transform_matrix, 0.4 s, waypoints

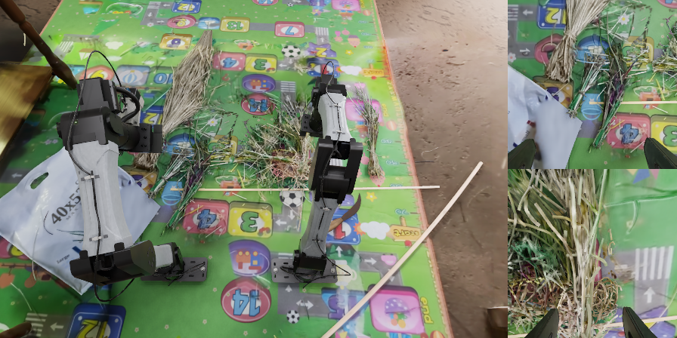R 432 -246 119, 11 0 -99, -14 -99 -1, 56. L 277 247 319, 47 1 -88, 0 -100 -1, 92. Camera -117 -45 915, 47 0 -88, 1 -100 0
right matrix: 0.983 -0.141 0.113 0.432 -0.142 -0.990 -0.003 -0.246 0.112 -0.013 -0.994 0.119; gripper: 0.056
left matrix: 0.882 -0.004 0.472 0.277 -0.008 -1.000 0.007 0.247 0.472 -0.010 -0.882 0.319; gripper: 0.092

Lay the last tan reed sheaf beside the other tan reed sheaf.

right matrix: 0.983 -0.143 0.114 0.437 -0.142 -0.990 -0.015 -0.231 0.115 -0.001 -0.993 0.100; gripper: 0.057
left matrix: 0.881 -0.004 0.473 0.277 -0.008 -1.000 0.007 0.247 0.473 -0.010 -0.881 0.319
